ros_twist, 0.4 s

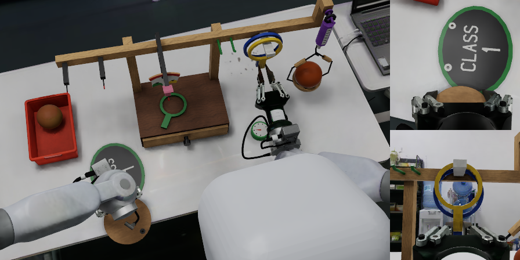R 632 -297 190, 99 -7 10, -7 -100 1, 18. L 418 174 11, 24 5 -97, 24 -97 1, 85. Camera -31 79 1314, 42 -12 -90, -27 -96 0

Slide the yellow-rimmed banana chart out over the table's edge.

right_twist: {linear: {x: 0.000, y: 0.000, z: 0.000}, angular: {x: 0.00, y: 0.00, z: 0.00}}
right_gripper: {position: 0.036}
left_twist: {linear: {x: 0.000, y: 0.000, z: 0.000}, angular: {x: 0.00, y: 0.00, z: 0.00}}
left_gripper: {position: 0.084}
